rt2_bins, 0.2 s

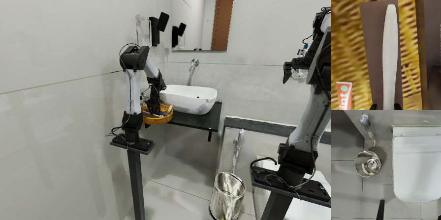R 282 -350 307, 47 2 -88, 2 -100 -2, 95. L 298 353 41, 3 17 -98, 97 -24 -1, 17. Camera -502 -73 429, 86 36 -38, 39 -92 0

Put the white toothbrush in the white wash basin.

0 128 128 128 128 128 128 0 128 128 128 128 128 128 223
